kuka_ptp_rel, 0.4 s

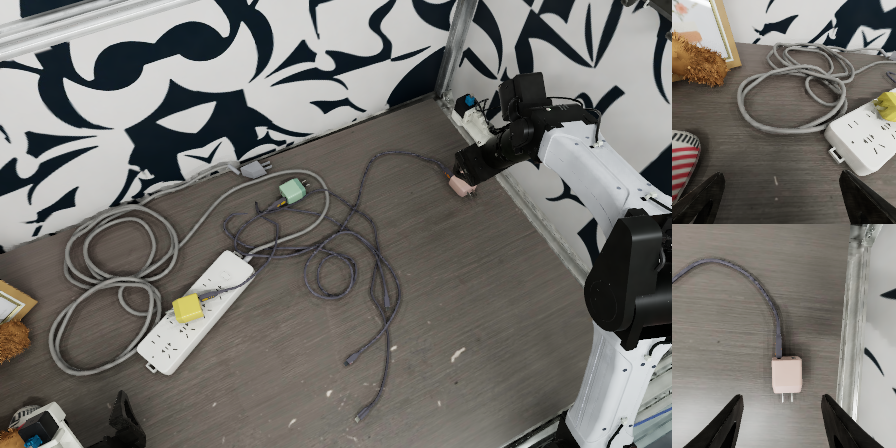R joints -20 122 104 -47 -9 -22, 494 -458 96, 44 0 -90, 7 -100 4, 64. L joints 4 91 21 45 9 -3, 386 307 64, 90 -9 -42, -6 -99 10, 95. Camera 164 -9 776, 43 -20 -88, -45 -89 -1

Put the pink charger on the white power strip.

R: PTP_REL {A1 -0.68, A2 0.84, A3 1.32, A4 -0.79, A5 -0.25, A6 -0.77}
R: GRIP(65.1)
